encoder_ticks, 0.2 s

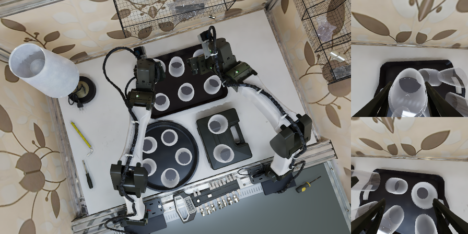R joints 18 122 105 -29 -3 13, 551 -128 164, 64 26 -72, 17 -97 -20, 94. L joints -23 131 115 -27 -3 -22, 575 70 156, 69 -24 -68, -10 -97 24, 64. Camera 254 64 974, 11 -3 -99, -29 -96 0
2248,3432,3241,1714,2018,2191,94,1783,3535,3358,1737,2019,1799,64

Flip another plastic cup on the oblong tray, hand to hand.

2233,3488,3300,1630,2083,2080,94,1772,3600,3462,1615,1928,1879,23
